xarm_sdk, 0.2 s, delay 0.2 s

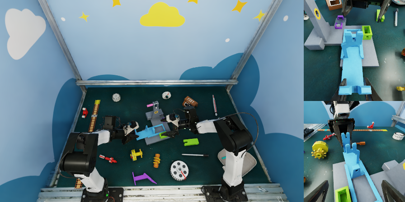R 345 -12 86, 1 96 -28, 100 -1 1, 91. L 314 151 61, 26 -80 -54, -95 -31 -1, 28. Camera -112 78 906, 63 -3 -78, -2 -100 2
right.set_servo_cartesian([344.8, -12.1, 85.8, 177.1, -73.8, 92.5])
right.set_gripper_position(850)
left.set_servo_cartesian([314.1, 151.2, 61.1, -178.7, -57.2, -73.3])
left.set_gripper_position(266)

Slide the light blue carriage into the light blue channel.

right.set_servo_cartesian([344.9, -12.0, 85.9, 177.1, -73.9, 92.5])
left.set_servo_cartesian([318.1, 147.2, 58.8, -178.3, -57.6, -74.1])
left.set_gripper_position(0)
